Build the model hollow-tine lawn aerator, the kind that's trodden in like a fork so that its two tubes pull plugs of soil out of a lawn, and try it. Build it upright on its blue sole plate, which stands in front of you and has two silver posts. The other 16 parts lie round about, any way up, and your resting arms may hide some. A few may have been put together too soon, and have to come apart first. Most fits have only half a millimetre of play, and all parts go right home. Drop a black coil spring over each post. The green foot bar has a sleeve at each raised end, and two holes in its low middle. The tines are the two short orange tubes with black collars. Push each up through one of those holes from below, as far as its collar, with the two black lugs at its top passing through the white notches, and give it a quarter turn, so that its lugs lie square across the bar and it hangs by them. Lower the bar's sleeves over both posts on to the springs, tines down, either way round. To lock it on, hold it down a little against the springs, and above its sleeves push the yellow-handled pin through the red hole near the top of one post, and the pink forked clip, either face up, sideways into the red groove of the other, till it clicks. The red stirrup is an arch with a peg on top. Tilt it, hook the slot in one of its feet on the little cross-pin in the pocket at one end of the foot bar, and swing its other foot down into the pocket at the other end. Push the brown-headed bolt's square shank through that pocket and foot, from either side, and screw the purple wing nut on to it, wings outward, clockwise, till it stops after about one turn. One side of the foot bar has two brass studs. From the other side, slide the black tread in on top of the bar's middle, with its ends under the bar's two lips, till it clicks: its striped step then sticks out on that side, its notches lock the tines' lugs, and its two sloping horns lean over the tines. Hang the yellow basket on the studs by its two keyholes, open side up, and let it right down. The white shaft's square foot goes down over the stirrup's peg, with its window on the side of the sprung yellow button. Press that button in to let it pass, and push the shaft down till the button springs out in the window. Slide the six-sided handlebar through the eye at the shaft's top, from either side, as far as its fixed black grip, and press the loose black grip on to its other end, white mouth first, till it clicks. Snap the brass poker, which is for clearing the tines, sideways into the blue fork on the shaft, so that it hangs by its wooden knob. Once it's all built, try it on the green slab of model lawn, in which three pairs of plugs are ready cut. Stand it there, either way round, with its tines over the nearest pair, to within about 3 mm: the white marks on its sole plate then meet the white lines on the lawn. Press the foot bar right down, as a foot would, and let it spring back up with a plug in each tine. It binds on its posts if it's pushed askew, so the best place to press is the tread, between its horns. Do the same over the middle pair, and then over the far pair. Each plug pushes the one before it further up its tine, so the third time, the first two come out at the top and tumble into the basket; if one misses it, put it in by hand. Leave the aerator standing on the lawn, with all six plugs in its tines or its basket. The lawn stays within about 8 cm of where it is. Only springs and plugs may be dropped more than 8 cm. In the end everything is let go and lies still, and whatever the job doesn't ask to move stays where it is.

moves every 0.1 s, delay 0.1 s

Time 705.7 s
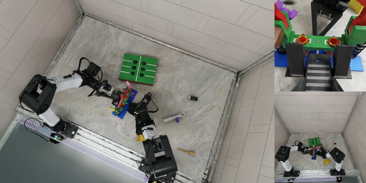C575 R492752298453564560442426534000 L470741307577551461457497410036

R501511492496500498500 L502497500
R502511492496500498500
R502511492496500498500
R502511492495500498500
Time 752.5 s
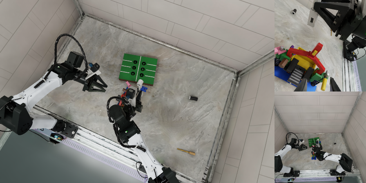C575 R507694304546517587411513544016 L465702307589531466484450415031

R474463491518504505490
R473471493515503505490
R474474494514503506490
R475470494514503509490
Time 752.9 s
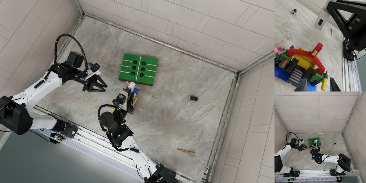C575 R498689301547506588412509546016 L465702307589531466484450415031

R474471494515502511490
R472474494514501512490
R478488496511500510490
R485497498508500507490
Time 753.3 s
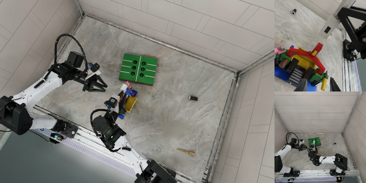C575 R489687299547501588412501547016 L465702307589531466484450415031

R494501500505500505490
R498504500504500504490
R498501499503499503490
R498498499503499503490
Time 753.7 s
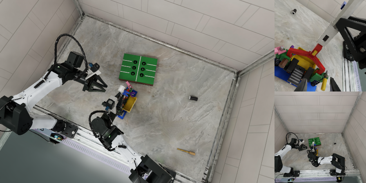C575 R487690299548499588412499548016 L465702307589531466484450415031

R497496499502499503490
R497496500502499502490
R497496500502499502490
R497496500502498502490
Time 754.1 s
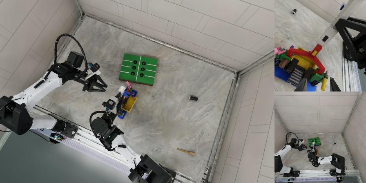C575 R487690299548499588412498548016 L465702307589531466484450415031

R497496500502498502490
R497496500
R498496500
R499497500
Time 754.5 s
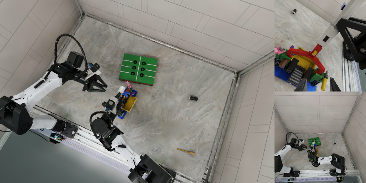C575 R487690299548499588412496548016 L465702307589531466484450415031

R499498500
hold
hold
hold
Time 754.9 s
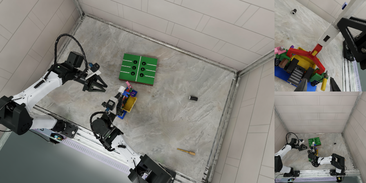C575 R487689299548498588412495548016 L465702307589531466484450415031

R499500500
R497501500
R497502500499500499490
R498503501
R499505502
R499507502498500498490
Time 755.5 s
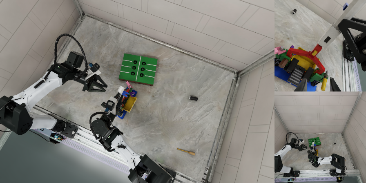C575 R486689299547499588412496547016 L465702307589531466484450415031

R499507502
R499506502
R499506502
R500506502
R500506501
R500506501
R500506501
R500504501
R500502501
R500502501
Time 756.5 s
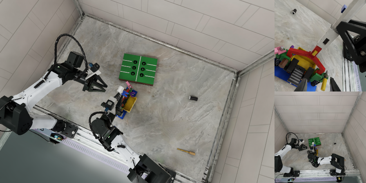C575 R486690299547499588412497547016 L465702307589531466484450415031

R500502501
R500502501
hold
hold
hold
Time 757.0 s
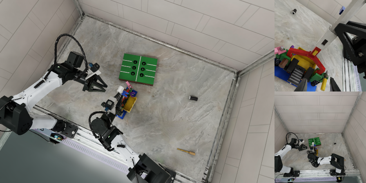C575 R485691299547499588412498547016 L465702307589531466484450415031

hold
R501500500
R501501499
R500502499500501499490
R500503499
R500506500500500500490
R500507500
R501508500500499499490
R502510499499499499490
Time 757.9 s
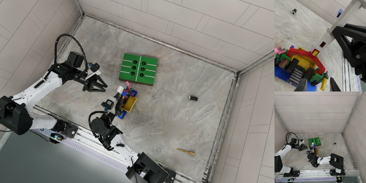C575 R485693300547499588412499547016 L465702307589531466484450415031

R502507499
R501503499
R502503499
R502503499
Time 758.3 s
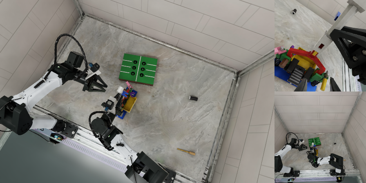C575 R485694300546500589411500546016 L465702307589531466484450415031

R502503498
R501503498
R501503499
R502502499
R502502499
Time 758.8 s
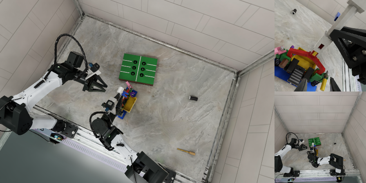C575 R485695299546499589411499546016 L465702307589531466484450415031

R501502499
hold
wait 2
R500501500499500499518
R500501500499500499518
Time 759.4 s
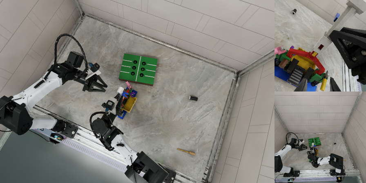C575 R485695299546500589411499546016 L465702307589531466484451415031

R500500500500500499515
hold
hold
hold
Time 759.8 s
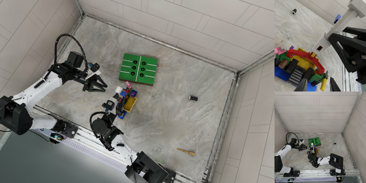C575 R485695299546500589411500546032 L465702307589531466484451415031

hold
hold
hold
hold
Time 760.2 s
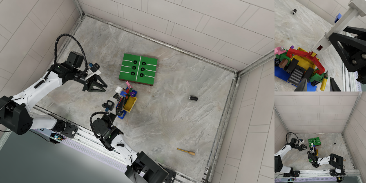C575 R485695299546499589411500546032 L465702307589531466484451415031

hold
hold
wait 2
R495501491499497500500
R490501482499494499500
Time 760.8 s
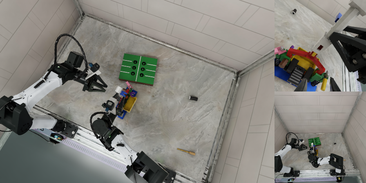C575 R485695299546499589411500546032 L465702307589531466484451415031

R483506474497488498500
R479507471495483498500
R483497479494479502500
R488490487493476506500
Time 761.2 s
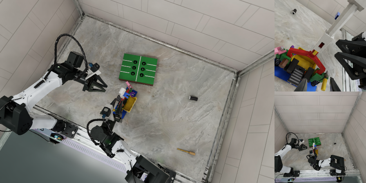C575 R480701292534503594407511534032 L465702307589531466484451415031

R494486489491473507507
R496487487488469507507
R501487487487469506500
R502487488487469507500
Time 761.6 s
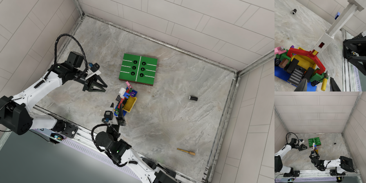C575 R480698287509514599401511507038 L465702307589531466484451415031

R501488489488470506500 L503499504502497499500
R499490489489470504500 L506497508503493499500
R498491490490470503500 L505499505504489499500
R497489490491471502500 L503502501503487500500
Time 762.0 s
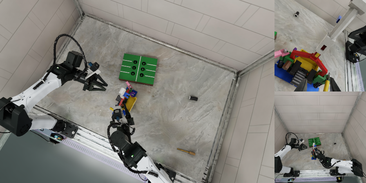C575 R484695285483525595402506481038 L465701309590531470487453413031

R496486491493471501500 L503504499503483500500
R495480491495471501500 L503504501504479500500
R494472493497471502500 L502507500505475500500
R494468493498471502500 L502508500506471500500
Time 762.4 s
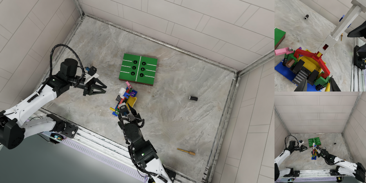C575 R488697285464538585408504460038 L465702306593532485500457410031

R493468492498469501500 L503508498506471500500
R493472492498468499500 L503508499506471499500
R495477494497466497500 L503505503507472498500
R497481495496465496500 L502505506507472497500
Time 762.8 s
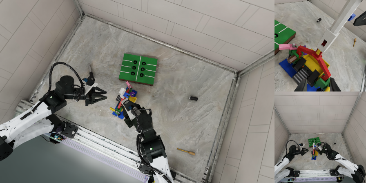C575 R491693286447544572420502440038 L465705299594534507520464409031

R498478499497466496500 L501503509507473497500
R497476501498468496500 L501502510506474496500
R496475503500473497500 L501499510506474495500
R496475504501477498500 L501498509507475494500
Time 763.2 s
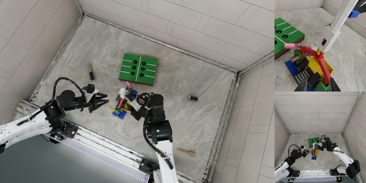C575 R493691291433554552439500421038 L467706296591532526535471411030

R497477503503484499500 L500497509507475493500
R497477504504489500500 L499496510507474493500
R497480500504493501500 L499495510507474492500
R497481499504495502500 L499495510507474491500
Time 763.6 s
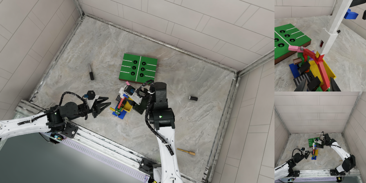C575 R493688295429557541451501413038 L469706293587526542548476416030

R498482498504497503500 L498497509507473491500
R498482498504498503500 L498497509508472491500
R498482499504498503500 L498496507509470491500
R498482499504498503500 L496496507509469490500
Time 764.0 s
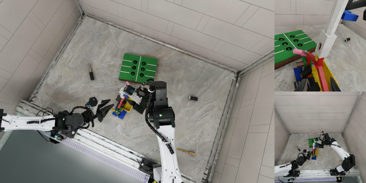C575 R493688294428557540452501412038 L472708291579520558562482423030

R498484500504499503500 L497496505510470491500
R499488499503499502500 L499495504511471492500
R499493499 L503494503512474493500
R500494499 L504495501511477495500
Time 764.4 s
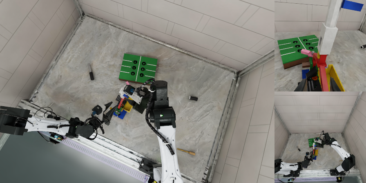C575 R493685294426555540454502411038 L475712290564511576577490437030

R500495499 L502498501509481496500
R501496500 L501500501507485497500
R501497500 L500502501505489498500
R500498500 L499504500503492500500
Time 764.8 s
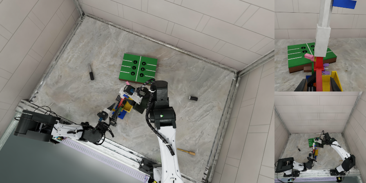C575 R492684294426554540454502411038 L479713289552503585585496448030

L497502500502495500500
L497502499501496500500
L496504499
L497505499
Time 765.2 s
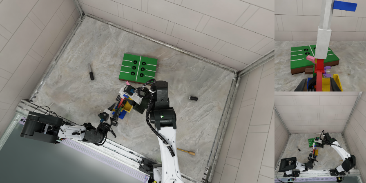C575 R493684294426554540454503411038 L479712289548500588587496452030

L497506499
L498506499
L498505499
L499503500
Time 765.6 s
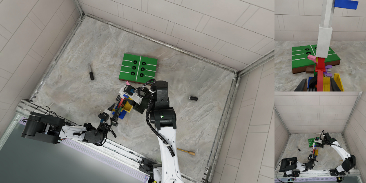C575 R493684294426554540454503411038 L479713289547500588588497453030

hold
hold
hold
hold
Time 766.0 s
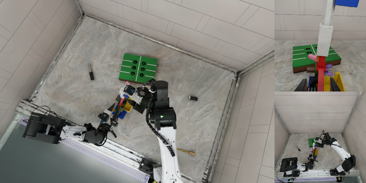C575 R493684294426553541454503411038 L478713289547500588588497453030

hold
R498500503502501502500 L506501506501502502500
R496500507504501503500 L513501511502503503500
R495503507503501504500 L516501517502503504500
R494505506503501505500 L518499521502502503500
R493505504502500505500 L516499520
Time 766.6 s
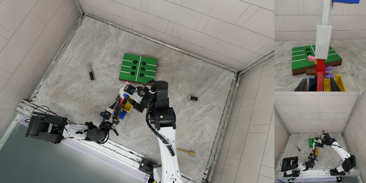C575 R492684296426551543452506412038 L481714292547500588588499453030

R492505502502500506500 L514501516501501503500
R491503502502499506500 L510502513
R491503501502499506500 L508501512500500502500
R491504502502499505500 L505502509
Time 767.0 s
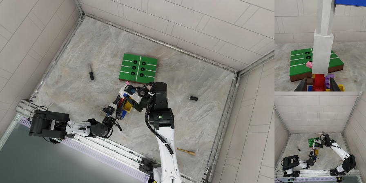C575 R491687297424547545451505413038 L484713297546500589589500454030

R491505501501500505500 L504502506
R491506501501500504500 L503503503
R490506501500500503500 L503502503
R489506501 L502502503
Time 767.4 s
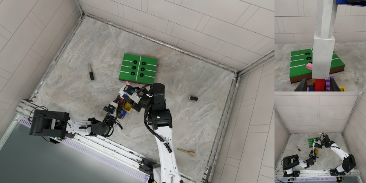C575 R489689298423544546451505413038 L484713299546500589589500454030

R489507501499499502500 L502502503
R493507501 L502501502
R496507501 L501500501
R498507501 L501500500
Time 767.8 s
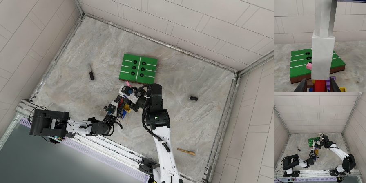C575 R487689298422542545452505412038 L485714299546501589589502454030

R498508501
R498508501497500500500
R498508500497500500500
R499508500
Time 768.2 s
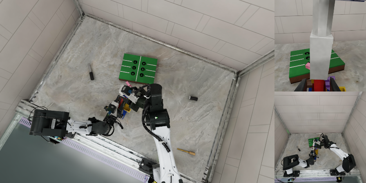C575 R486689298421542545452505412038 L485714299546501589589502454030

R499508501
R500506501
R500503501
hold
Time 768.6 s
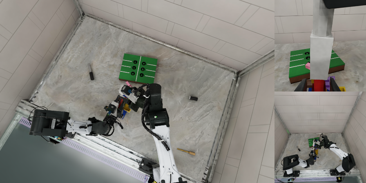C575 R486691298421543544452503412038 L485714299546501589589502454030

hold
hold
R500500500500500500462 L500499501500500500469
R500500500500500500462 L500499501500500500469
R500500500500500500480 L499499501500500500488
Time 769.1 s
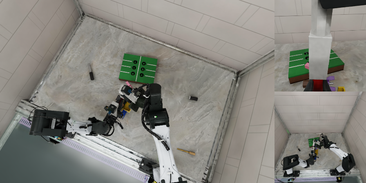C575 R486691298421543544452503412021 L485714299547501588588502453012

R500500500500500500480 L499500501501500500488
R501500500500500500480 L499500501501499500488
hold
hold
hold
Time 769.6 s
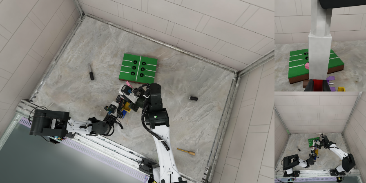C575 R486691298421543544452503412021 L485714299547501588588502453012

hold
hold
hold
hold
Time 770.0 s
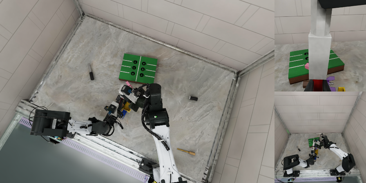C575 R486691298421543544452503412021 L485714299547500588588502453012

hold
R499501499498500499490
R499502499497500498490
R499502499497500498490
R499501500496500498490
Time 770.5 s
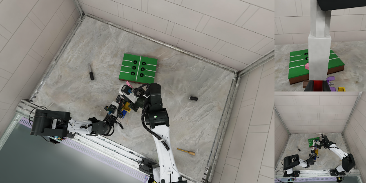C575 R486691298421544544452502412021 L485714299547500588588502453012

R499500500496500498490
R499500500496499498490
R499499501498499498490
R498497502
